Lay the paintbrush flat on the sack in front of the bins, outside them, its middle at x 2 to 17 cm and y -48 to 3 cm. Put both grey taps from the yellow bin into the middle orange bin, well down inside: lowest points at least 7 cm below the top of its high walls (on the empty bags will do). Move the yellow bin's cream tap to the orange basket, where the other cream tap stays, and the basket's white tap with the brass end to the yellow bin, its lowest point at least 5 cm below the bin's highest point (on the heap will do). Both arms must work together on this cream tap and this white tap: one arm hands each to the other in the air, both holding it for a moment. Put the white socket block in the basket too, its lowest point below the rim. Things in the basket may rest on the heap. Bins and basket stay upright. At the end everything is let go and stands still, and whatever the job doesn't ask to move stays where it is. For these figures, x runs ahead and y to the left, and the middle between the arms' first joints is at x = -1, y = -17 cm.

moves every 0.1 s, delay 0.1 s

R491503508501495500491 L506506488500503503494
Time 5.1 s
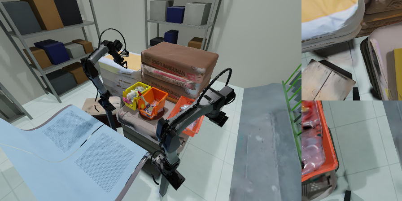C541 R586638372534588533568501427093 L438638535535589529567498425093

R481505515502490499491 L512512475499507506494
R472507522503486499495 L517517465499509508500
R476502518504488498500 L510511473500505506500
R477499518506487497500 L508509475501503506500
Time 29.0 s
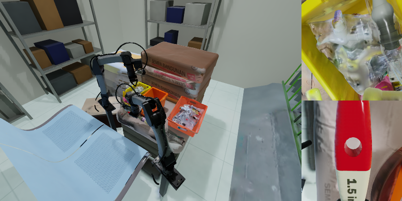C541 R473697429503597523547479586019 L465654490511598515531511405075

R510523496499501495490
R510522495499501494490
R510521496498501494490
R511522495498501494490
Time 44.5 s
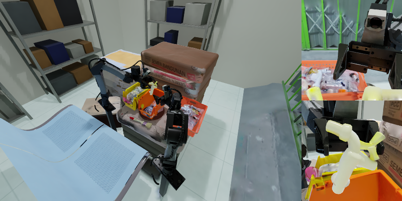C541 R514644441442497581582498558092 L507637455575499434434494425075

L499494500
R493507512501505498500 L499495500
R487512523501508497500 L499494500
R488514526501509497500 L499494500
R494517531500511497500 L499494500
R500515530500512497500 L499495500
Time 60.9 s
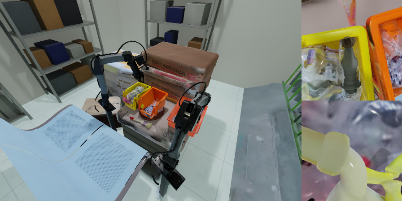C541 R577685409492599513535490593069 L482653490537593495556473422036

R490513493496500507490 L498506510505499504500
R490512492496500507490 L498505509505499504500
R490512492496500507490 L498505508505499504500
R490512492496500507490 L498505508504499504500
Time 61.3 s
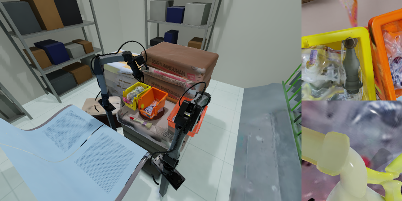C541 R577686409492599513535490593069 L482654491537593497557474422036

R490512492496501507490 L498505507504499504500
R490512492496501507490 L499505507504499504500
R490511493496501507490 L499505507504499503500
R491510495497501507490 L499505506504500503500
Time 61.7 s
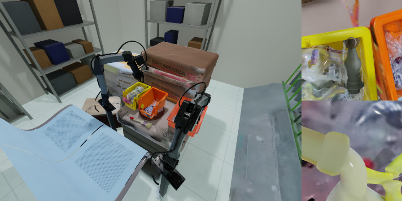C541 R576686409491599513535491593069 L482654491536593497557475422036

R491509495497501507490 L499505506503500503500
R491509494497501507490 L499505506503500503500
R491509495497501507490 L499505506503500503500
R491509495497500507490 L499505506503500503500
R491509495497500507490 L499505506503500503500
R491509495497500507490 L499505506503500503500
R491509495497501507490 L500504505503500503500
R491509495497501507490 L500501503
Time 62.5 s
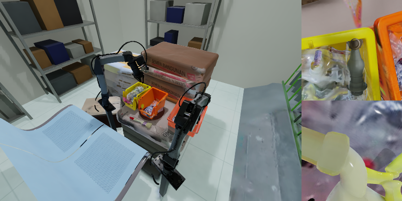C541 R576686409491599512535492593069 L481655492535594499558477422036

R492508495497501506490
R491506495498500505490
R492506495498500505490
R492505495498500505490
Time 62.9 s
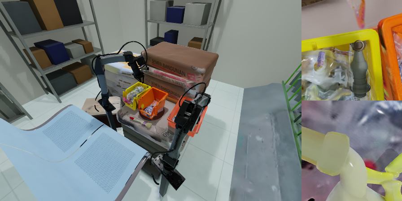C541 R576687408490599512535493593069 L481655493533594500558479421036

R492505496498501505490
R492505496498501505490
R492504496498501505490
R492504496498500505490
R492505496498500505490
R492504496498501505490
R492504496498501505490
R492504496498501505490
R492504496498500505490
R492505496498500505514 L504511500
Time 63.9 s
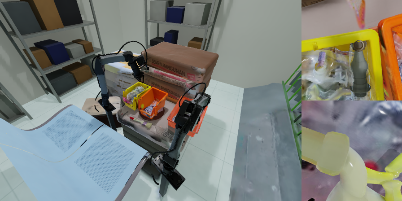C541 R576687408490599511535493593069 L481655493534594500558479421036

R493504497498500505514 L508521499500502500500
R494504497498501504512 L512532499
R495504498499501504500 L515537499500504500500
R495489498499501503500 L514527500500503499500
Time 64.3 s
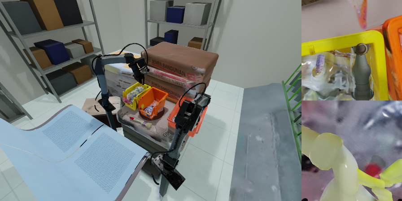C541 R575688408488599511536494593081 L483662493532595500558481421036

R495474498 L511515500500502498500
R496461499500500502500 L507505499499501497500
R496465499 L504504498
R493471495499500503500 L501504498
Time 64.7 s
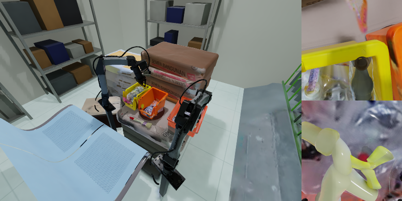C541 R576678409490599513535492593081 L485664494533594500556480420036

R492476493498500504500 L500505497
R493476495499501503500 L500505498
R494478497500501503500 L500505498
R494484496499500503500 L499505497
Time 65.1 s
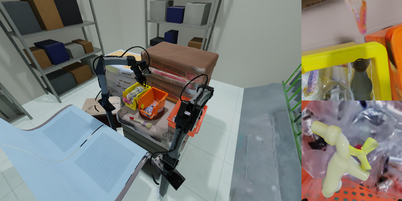C541 R576671408490599512535492593081 L486664494534594500556480420036

R494487497499500503500 L499505497
R495489497499500503500 L499505497
R496490498499501503500 L499505498
R496491499499501503500 L499505497
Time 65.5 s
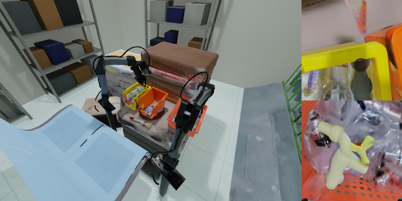C541 R575668408490599513535492593081 L486664494534594500556480420036

R496492499499501503500 L500505497
R496494499499500503500 L500505497
R496497499499500503500 L499505498
R497499499499500503500 L499505498
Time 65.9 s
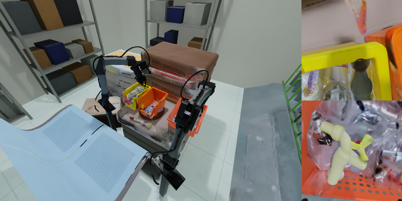C541 R575665408490599512535492593081 L486664494534594500556480420036

R497501500499500503500 L499505498
R498500500 L499504497
R498500501 L499504497
R498499501 L499505497
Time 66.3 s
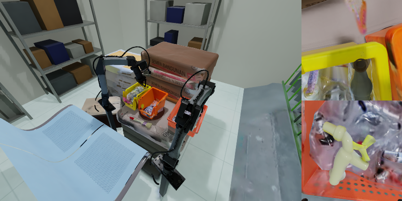C541 R575665407489599512536493593081 L486664494534594500556480420036

R498499501 L499504498
R498500501 L499504498
R498500501 L499504497
R498500501 L499504497
R498500501 L499505497
R498500501 L499504498
R498500501 L499504497
R498500501 L499504497
L499504497
L499504498
L499504498
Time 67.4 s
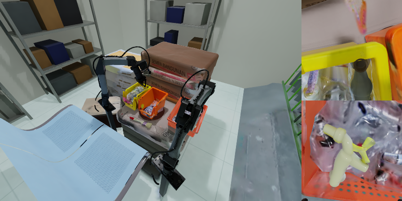C541 R574665408487598512536494593081 L486665494534594500556480420036

L500504498
L500503498
L500503498
L501508498
L503511498
L504514498
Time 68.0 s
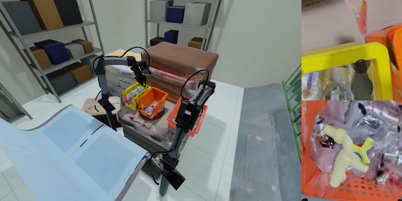C541 R574665408487598512536494593081 L486666494533594500556480420036

L504510498
L505510498
L505511498
L505514498
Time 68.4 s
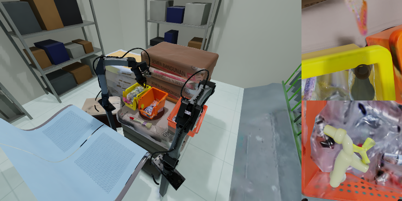C541 R574665408487598512536494593081 L487667494534594500556480420036

L505516497
L504513497
L503510497
L502509497
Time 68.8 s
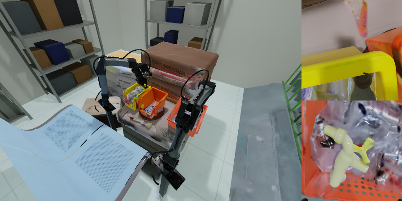C541 R574665408487598512536494593081 L488669494534594500556480420036

L501508497
L501508497
L501508497499501501464
L501508497499501501464
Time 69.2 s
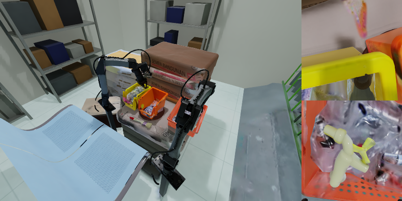C541 R574665408487598512536494593081 L488669493536593499555478419025

L496511502501499504487
L494513503500499505500
L494512502500499505500
L494512502500499504500
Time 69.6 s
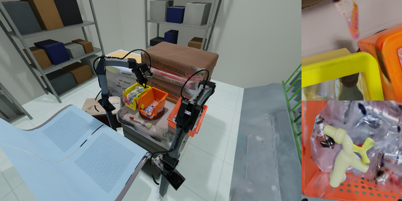C541 R574665408487598512536494593081 L490668492537593498553477419000

L494512502500499504500
L494512502500499504500
L494512502500499504500
L494512502500499504500
L494512502500499505500
L494512502500499505500
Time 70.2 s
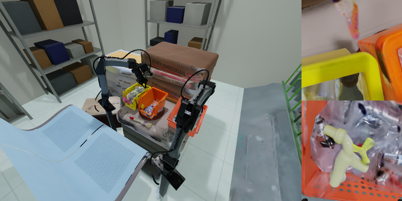C541 R574665408487598512536494593081 L490668492538593498553477419000

L494512502500499505500
L494512502500499505500
L494512502500499505500
L494512502500499505500
L494512502500499505500
L494512502500499505500
L494511502500499505500
L493508503500499505500
L492504503500499505500
L492501504500499505500
L491497504500499505500
L491497504500499505536
L493497503500499503536
L499494500500500500522
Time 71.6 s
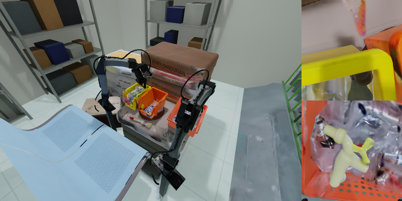C541 R574665408487598512536494593081 L487670494533594500556480420024

L504491496
L504491496499501497500
L504491496499501497500
L505495495499501497500
L506497495499501497500
L506498495499501497500
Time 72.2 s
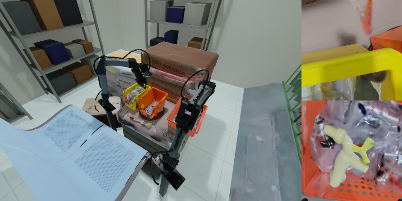C541 R574665408487598512536494593081 L486670495531595500557482420035

L508499494499501497500
L509500494499501496500
L510501493499501496500
L510502492499502496500
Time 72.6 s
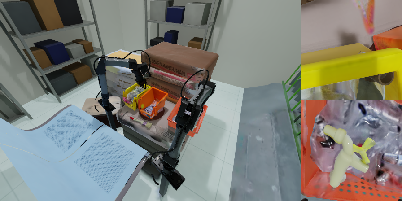C541 R574665408487598512536494593081 L486672495530595501558482420035

L510500492498502496500
L510499491498502496500
L509499490498502496500
L509499490498502496500
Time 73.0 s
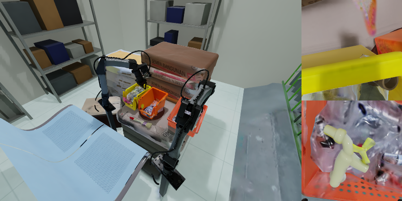C541 R574665408487598512536494593081 L486672496531595502558483420035

L509498490497502496500
L509498490497502497500
L509498489497502497500
L509498489497502497500
L509498489497502497500
L509498489497502497500
L509498489497502497500
L508498490497502497500
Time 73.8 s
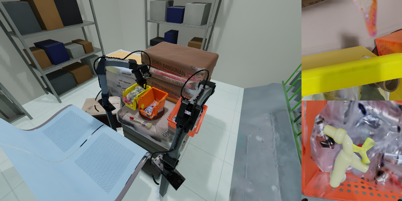C541 R574665408487598512536494593081 L486673496531595503558484420035

L508498490497502497500
L508498490497502497500
L508498490497502497500
L508498490496503497500
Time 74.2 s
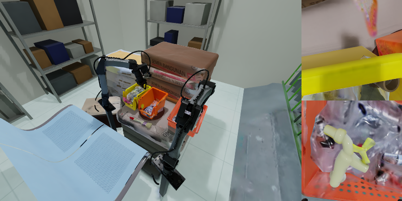C541 R574665408487598512536494593081 L486673496531595504558484420035

L508498490496503497500
L508498490496503497500
L508498490496503497500
L508498490496503497500
L505489493496503497500
L503481496496503497500
L496469494496503497500
L489458492496503496500
L482451492498502496500
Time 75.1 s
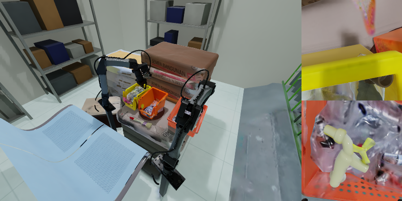C541 R574665408487598512536494593081 L486670495530595501558482420035

L473447494500501497500
L474456497
L479468501
L484481503
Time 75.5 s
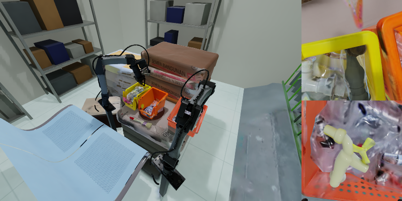C541 R574665408487598512536494593081 L483660492533594498555479419035

L488486504
L491485505
L492485505502499498500
L492485505502499497500
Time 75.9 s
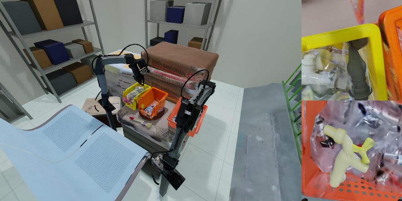C541 R574665408487598512536494593081 L482660491531595498555480419035

L493485505502499497500
L493484505502499497500
L493484505502499497500
L493484505502499497500
L493484505502499497500
L493484505502499497500
L494485505502499497500
L495487504502499497500
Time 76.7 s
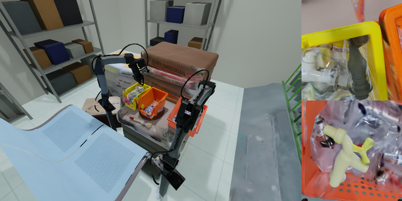C541 R574665408487598512536494593081 L481658491532595498555480419035

L497493503
L499498502
L499500503
L500499503
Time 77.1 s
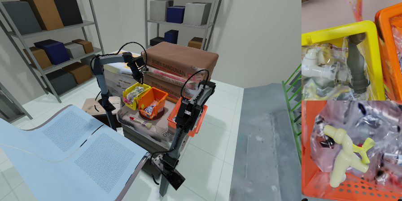C541 R574665408487598512536494593081 L480656491534594498555479419035

L500499503
L500499503
L500499503
L500499503
L500499503
L500499503
L500499503
L509509503501499500495
L515516504501499500495
L520522505501498501500
L518524504
L515527504500498503500
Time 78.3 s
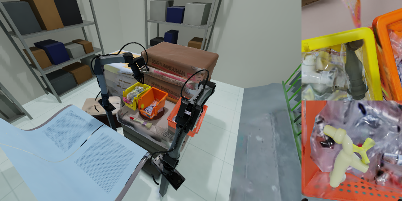C541 R574665408487598512536494593081 L483657492535594499555479419031

L512525503
L510525503
L509523503
L507523503
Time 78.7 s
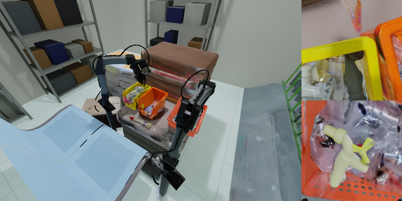C541 R574665408487598512536494593081 L486661492535594499555479419031

L507522502
L506523502
L506523502
L505522502
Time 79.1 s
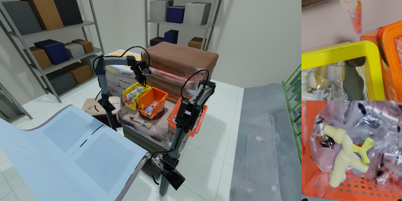C541 R574665408487598512536494593081 L487664492535594499555479419031

L504519502
L503516502
L503515502
L502515502500498503500
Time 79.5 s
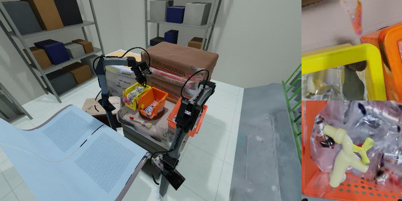C541 R574665408487598512536494593081 L487665492535594499555478419031

L502515501500499503500
L501515501500499503500
L501516502500499503500
L501516502500498503500
L501515501500498503500
L501514501500499503500
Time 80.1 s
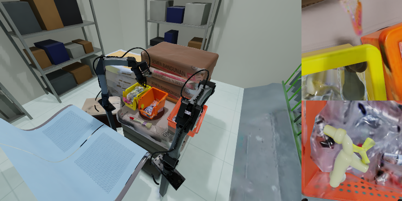C541 R574665408487598512536494593081 L487666492535594499555478420031

L501514502500499503500
L501514502500499503500
L501514501500499503500
L501514501500499503500
L501512502
L501510502
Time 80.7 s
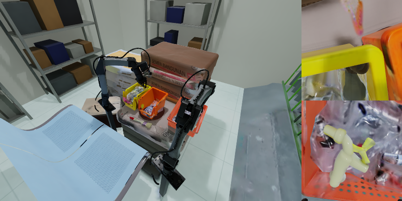C541 R574665408487598512536494593081 L487667493535594499556479420031

L501510501
L501510501
L501510501
L501510502
L501510502
L500508501
L500506501
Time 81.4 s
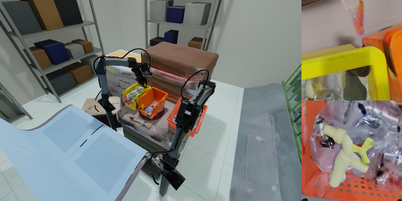C541 R574665408487598512536494593081 L488668493534594499556479420031

L500506501
L500506501
L500506500
L500505501
L500505501
L500505501
L500505500
L500505501
L500505501
L500505501
L500508501
L500510501
L500509501
L501505501
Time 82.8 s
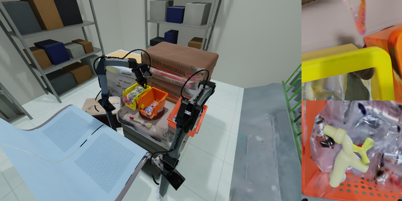C541 R574665408487598512536494593081 L487669493533594499556480420031

L503503499
L505504498
L505506498
L505508500
